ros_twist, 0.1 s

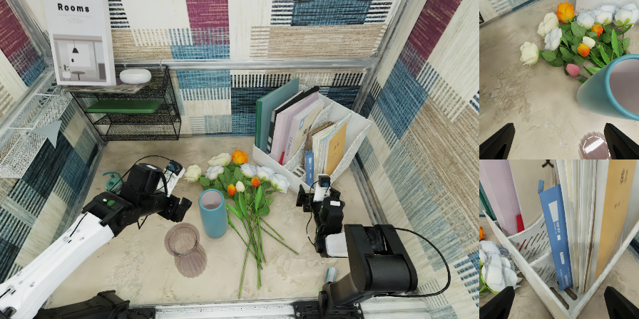R 376 -323 116, 97 -6 -23, -5 -100 2, 92. L 291 140 220, 57 -32 -76, -53 -85 -4, 92. Camera -109 -34 886, 63 -3 -78, -4 -100 0

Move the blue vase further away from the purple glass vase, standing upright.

right_twist: {linear: {x: 0.000, y: 0.000, z: 0.000}, angular: {x: 0.00, y: 0.00, z: 0.00}}
right_gripper: {position: 0.092}
left_twist: {linear: {x: -0.050, y: -0.076, z: 0.055}, angular: {x: 0.02, y: 0.10, z: -0.22}}
left_gripper: {position: 0.092}
